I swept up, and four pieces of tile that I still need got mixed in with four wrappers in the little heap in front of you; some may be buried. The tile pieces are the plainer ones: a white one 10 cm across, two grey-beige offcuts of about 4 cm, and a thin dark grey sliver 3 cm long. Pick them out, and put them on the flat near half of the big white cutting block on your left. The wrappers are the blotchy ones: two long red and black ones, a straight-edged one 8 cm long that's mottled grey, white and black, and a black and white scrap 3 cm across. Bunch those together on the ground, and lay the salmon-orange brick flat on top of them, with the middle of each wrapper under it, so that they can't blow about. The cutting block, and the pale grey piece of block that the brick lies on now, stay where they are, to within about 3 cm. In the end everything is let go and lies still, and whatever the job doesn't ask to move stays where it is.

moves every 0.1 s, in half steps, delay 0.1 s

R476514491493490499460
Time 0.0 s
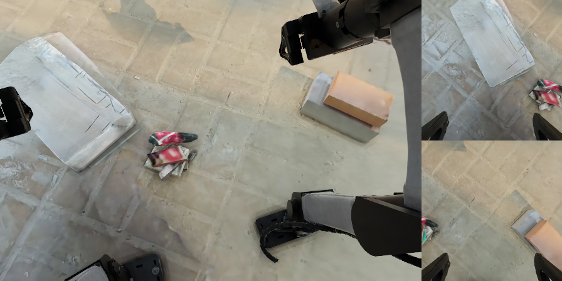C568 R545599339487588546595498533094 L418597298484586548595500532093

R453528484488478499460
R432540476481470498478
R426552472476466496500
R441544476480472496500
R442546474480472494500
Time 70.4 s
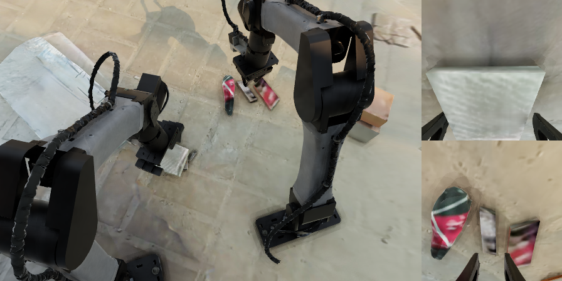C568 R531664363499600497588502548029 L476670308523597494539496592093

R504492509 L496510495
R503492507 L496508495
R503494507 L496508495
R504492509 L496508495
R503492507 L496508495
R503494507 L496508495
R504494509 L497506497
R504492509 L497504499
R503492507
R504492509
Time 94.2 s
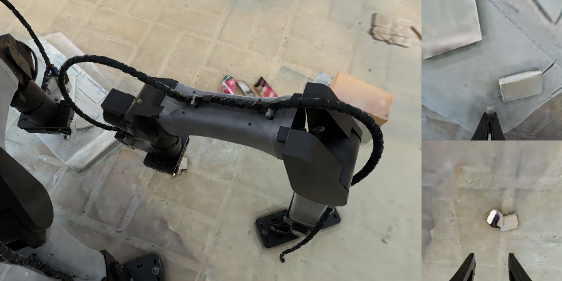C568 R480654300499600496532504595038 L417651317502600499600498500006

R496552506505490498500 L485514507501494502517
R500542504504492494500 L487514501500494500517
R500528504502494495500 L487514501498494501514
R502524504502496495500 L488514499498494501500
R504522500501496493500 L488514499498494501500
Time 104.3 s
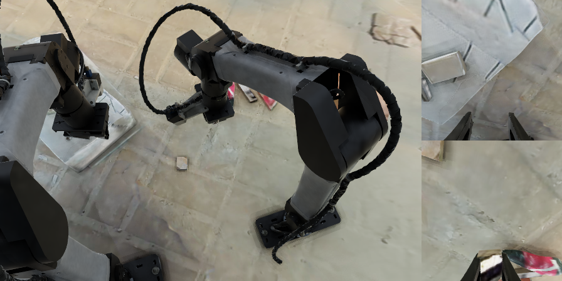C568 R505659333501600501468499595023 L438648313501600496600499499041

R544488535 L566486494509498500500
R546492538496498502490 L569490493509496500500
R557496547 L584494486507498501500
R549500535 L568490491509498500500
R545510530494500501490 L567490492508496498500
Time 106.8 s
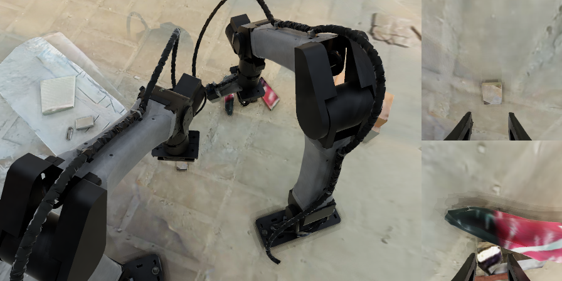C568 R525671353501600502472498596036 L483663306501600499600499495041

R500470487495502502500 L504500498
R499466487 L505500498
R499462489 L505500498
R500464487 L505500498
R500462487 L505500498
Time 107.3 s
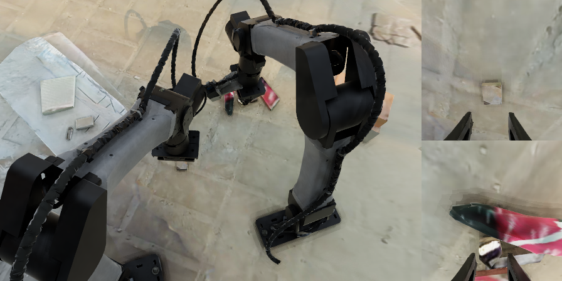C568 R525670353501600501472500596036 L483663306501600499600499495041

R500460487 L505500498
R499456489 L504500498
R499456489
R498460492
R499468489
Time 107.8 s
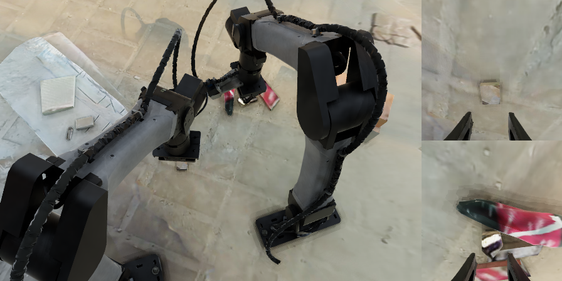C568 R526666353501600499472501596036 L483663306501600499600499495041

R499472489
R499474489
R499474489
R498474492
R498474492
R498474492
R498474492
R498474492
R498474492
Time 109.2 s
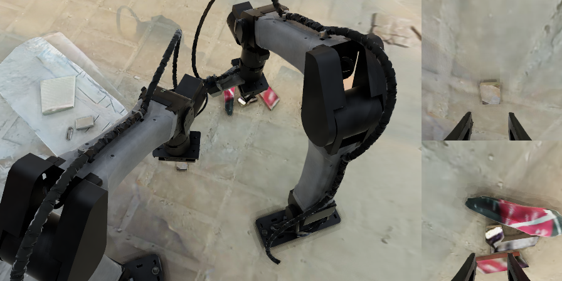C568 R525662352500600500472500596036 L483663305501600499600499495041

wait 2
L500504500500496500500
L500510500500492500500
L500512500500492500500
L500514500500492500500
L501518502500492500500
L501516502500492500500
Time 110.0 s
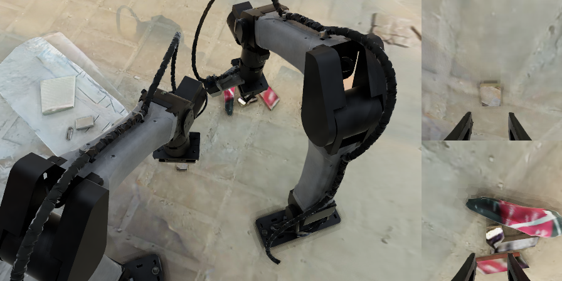C568 R525662352499600500472500596036 L483665305501600500600499498041

L501518502500494500500
L501520502
L499520503
L499522503
L501522502
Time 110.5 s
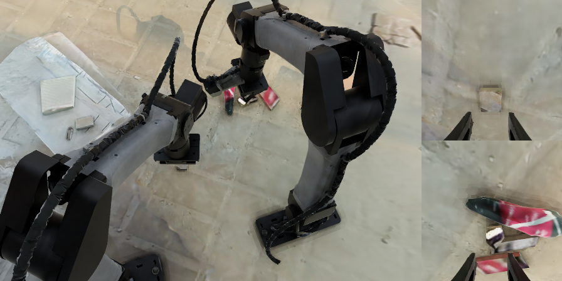C568 R525662352499600500472500596036 L483667305501600500600499500041

L501520502
L499520503
L501520502
L500520500
L499520503
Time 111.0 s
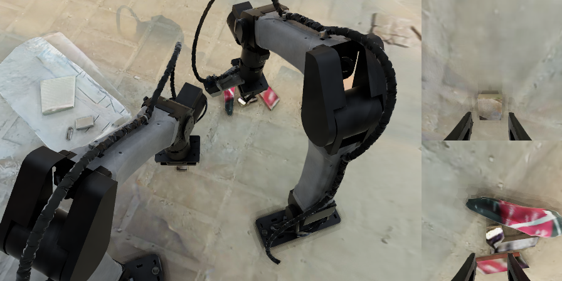C568 R525662352499600500472500596036 L483670305501600500600499500041

L502522504
L502520504
L500520500
L500520500
L500520500
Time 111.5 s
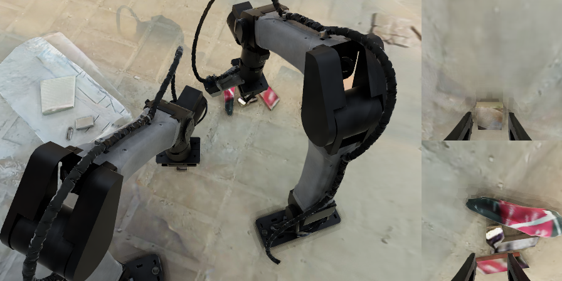C568 R525662352499600500472500596036 L483673305501600500600499500041

L501522502
L501522502
L500500500500500500500
L500500500
L500498500
L502496504
L502494504
L502494504
L502494504
L502496504
R504472500499510498500 L502492504
R508444498500520500500 L501490502
R529426496500524500500 L502490504502500499460
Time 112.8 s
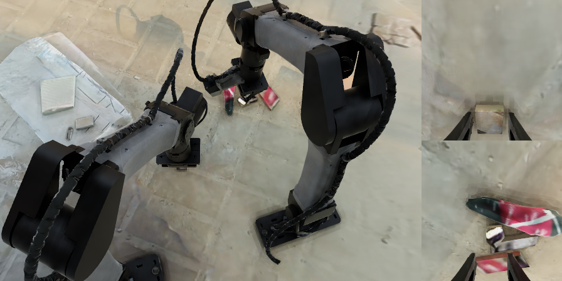C568 R525661352499600500473500596036 L483674305501600500600499500041

R551422486499526498500 L501490502502500499460
R567418478497526499500 L502490504502500499475
R554428478500520500500 L502490504502500499475
R569416477502524499500 L502464504502500499475
R586406472502528499500 L502438504
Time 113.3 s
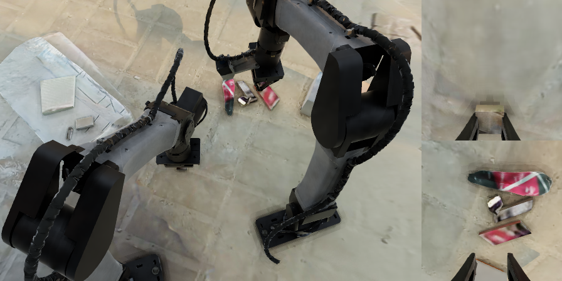C568 R534649352500600499489501599036 L483674305501600500600499500026

R597410471502532499540 L498414505
R597418471502530499540 L493400510
R584436466500526500539 L486398504
R559456471499516498519 L484422499
R562466472500516500510 L462436498
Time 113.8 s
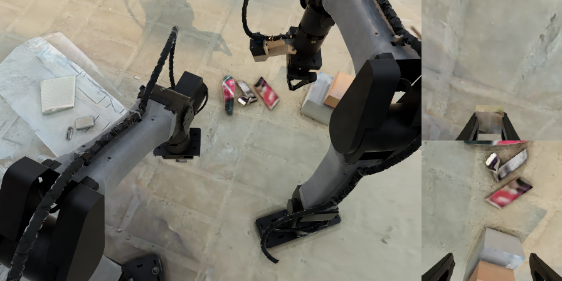C568 R551637351499600499509501600083 L484662307502600502600498500026

R569472473502516499500 L438444504496498502490
R583470475504518498500 L424440511
R568472480506514499500 L440444512
R566474481505512498500 L440448512
R568478480505512498500 L435454512
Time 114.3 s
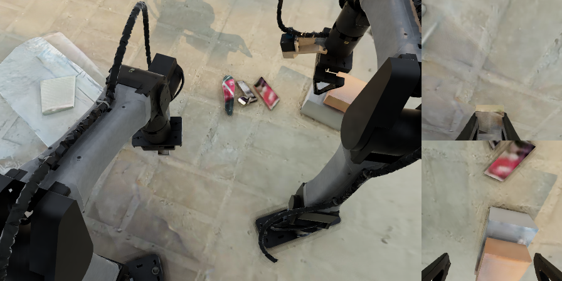C568 R567635347499600497527503596093 L473653308501600500600499503026

R579478480505514498500 L422452516
R569480482505512498500 L436458514
R567482483505508498500 L436460514
R569486484504508498500 L434462515504506498490
R580490483502510499500 L419462519
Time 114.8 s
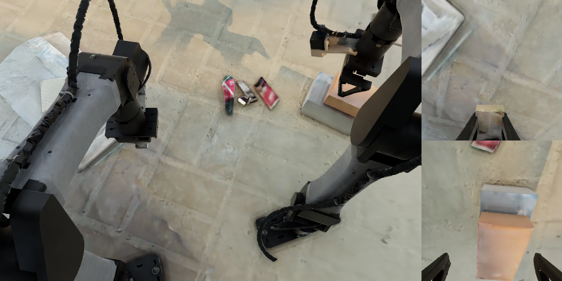C568 R580634345499600499538502592093 L462648311501600499600499503026

R566494485501508497500 L435468516
R547502487497506499500 L434480515
R534506489497506499500 L430488514499506498490
R538506492499510498500 L415490521
R532504492499508498500 L433494517
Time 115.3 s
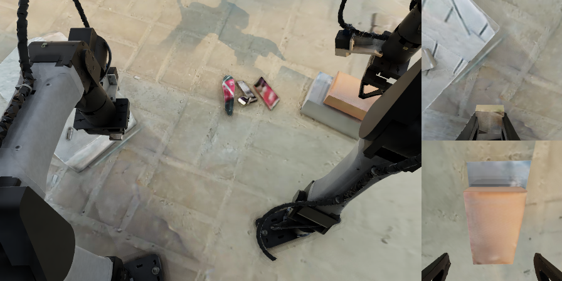C568 R593633342499600500547501588093 L446644314501600501600499504026

R522514495 L436496518
R509522500 L433496517497506499490
R504532500 L418494522
R504528498 L431496516
R504516500 L433496513
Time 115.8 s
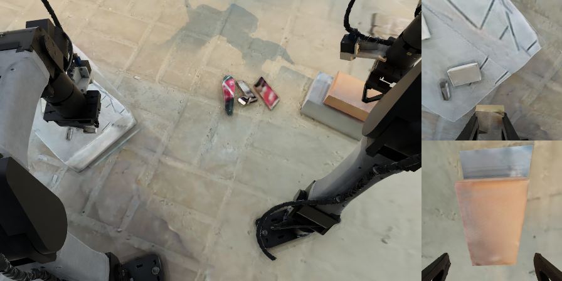C568 R596636341498600498550502586093 L431643318501600500600499505026

R506504504 L431496514
R504502500 L418496522
R504502498 L431498514
R503502497 L432502511
R502500495 L431502512
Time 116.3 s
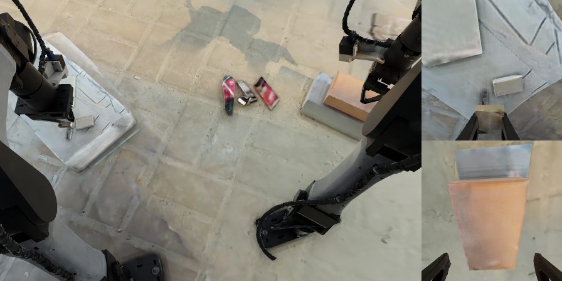C568 R596638342499600499550501586093 L418644321501600500600499505026

R502500495 L415502521500504500490
R502500495 L431504512
R502500495 L449522504
R502500495 L468540502
R502500495 L476552505
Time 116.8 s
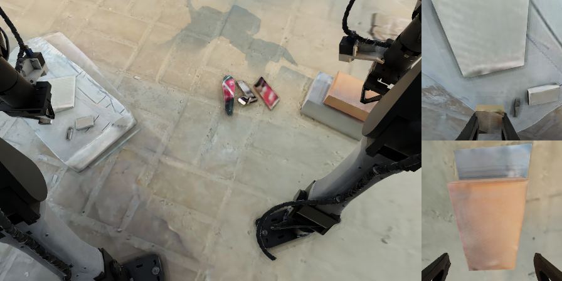C568 R597638342499600500550501586093 L406645324500600500600500505026

R502498495 L482564504
R502496495 L485548500
R501496497 L485528505
R501494497 L484512507503498501516
R501494497 L486510502502498499516
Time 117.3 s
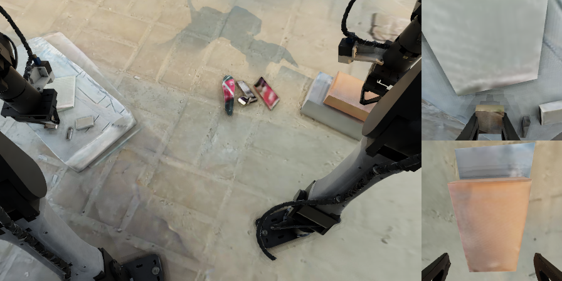C568 R596639342499600499550502587093 L405652324501600499600499503026

R501494497 L487510500500498500514
R501494497 L488510499
R501494497 L488510499
R501494497 L488510499
R501492497 L490482498
R502492499 L488456499
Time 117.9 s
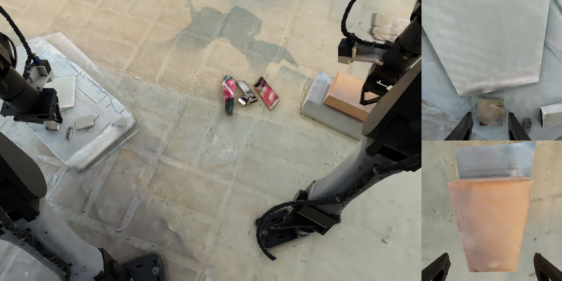C568 R597639342499600499550502587093 L405652325500600500600500503040

R502494499 L489428496
R500496500 L490414492
R500496500 L494440483494498496500
R500496500 L496446473497498499500
R500496500 L497452469500498500500
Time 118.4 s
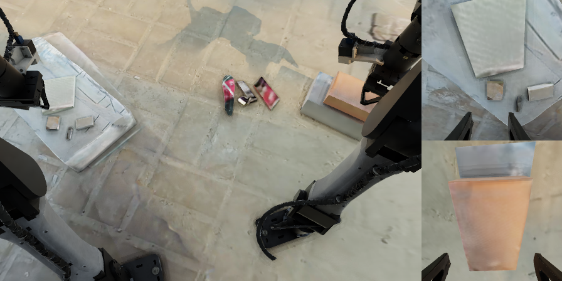C568 R597638342499600499550501587093 L404638326498600504600502503040

R500496500 L496444471506498504500
R500496500 L493430479514500507500
L491426484517500508500
L490430487517500508500
L491442489514500507500
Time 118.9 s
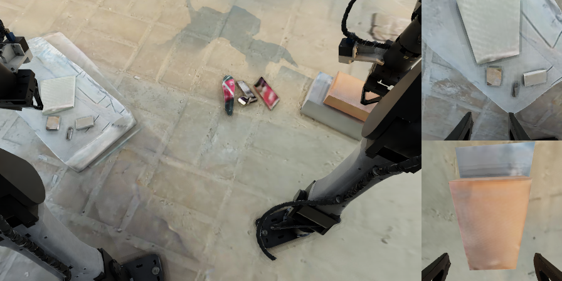C568 R597638341500600499550501587093 L404631323498600506600502503040

L491452491512500508500
L492454493511500506500
L492454493514498507500
L492452493514498507500
L491452491514498507500
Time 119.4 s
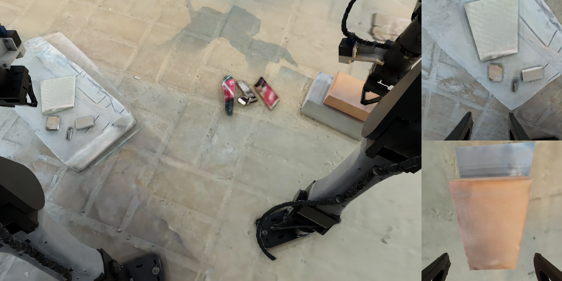C568 R597638341500600499550501587093 L404627322496599509600504503040

L490458493511498506500
L489466494509500505500
L489472496509500505500
L489476496509500505500
L489476496508498503500
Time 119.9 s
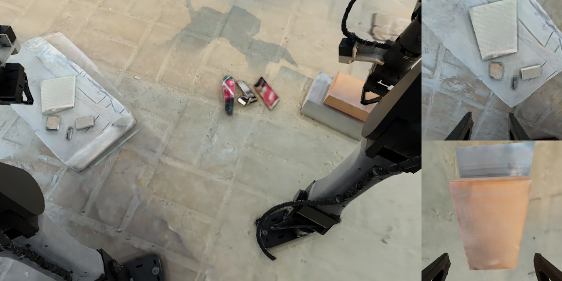C568 R597638341500600499550501587093 L404624321494599512600505503040

L491478495508498503500
L491478495506498504500
L491478495508498503500
L491478495508500503500
L492478497508500503500
L491478495508498503500
L491478495508498503500
L491478495508498503500
L493478494506498504500
L493478494506500504500
L494480496506500504500
L495482498505500502500
L495484498
L495484498
L493484499505500502500
L493484499505500502500
L493484499505500502500
L494484501505500502500
L494484501505500502500
L496486500
L498488501
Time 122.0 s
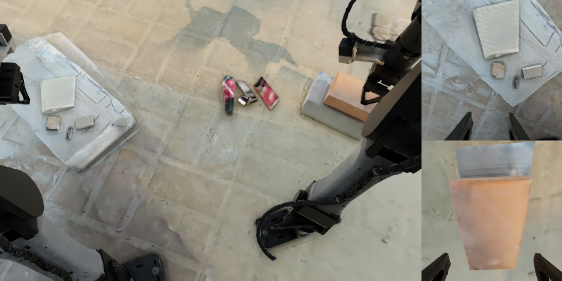C568 R597638341500600499550501587093 L403622321493599513600506504040

L498488501
R499504503 L498488501
R495508504 L498488501
R494512507 L498488501
R491516509500498500500 L498488501
R492520510 L498488501
R489524509 L499492498
R490528507 L500494500
R492532506499498503500
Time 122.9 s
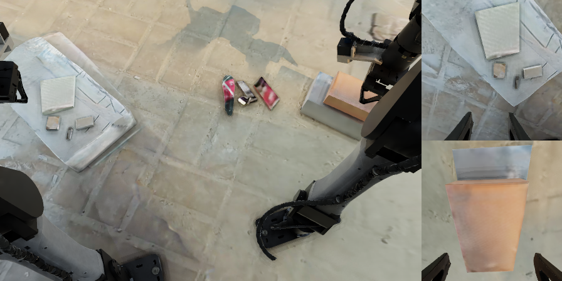C568 R596639343500600500549500587093 L403621321493599514600507504040

R492530506
R494530505
R494530505
R491530504
R491530504
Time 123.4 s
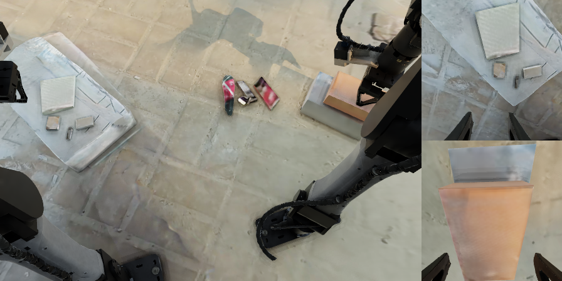C568 R596642343500600500549500587093 L403621321493599515600507504040

R493530503
R493528503
R493528503
R493528503
R492530502
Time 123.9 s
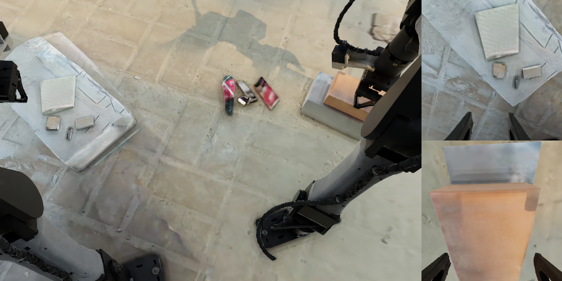C568 R596645343500600500549500587093 L403621321493599515600507504040

R494530501
R495530498
R497528497
R497528497
R497528497
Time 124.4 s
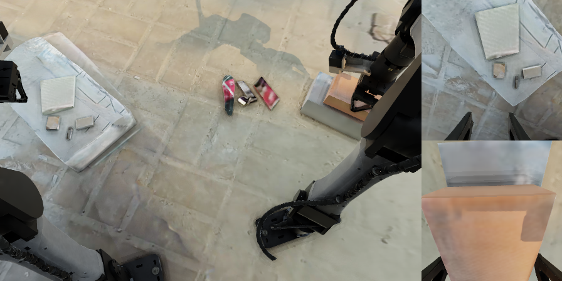C568 R596648342500600500549500587093 L403621321493599515600507504040

R497526497
R497520497
R497514499
R497510499
R497510497
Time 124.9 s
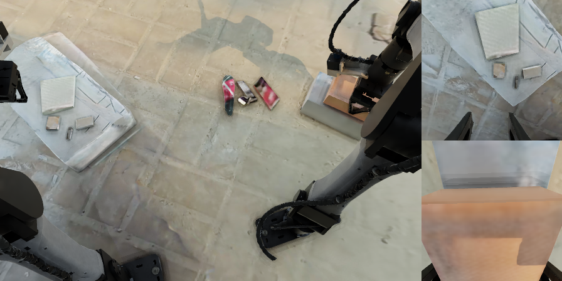C568 R596651342500600500549500587093 L403621321493599515600507504040

R497512497
R497510497
R498506501
R498504501
R498504501
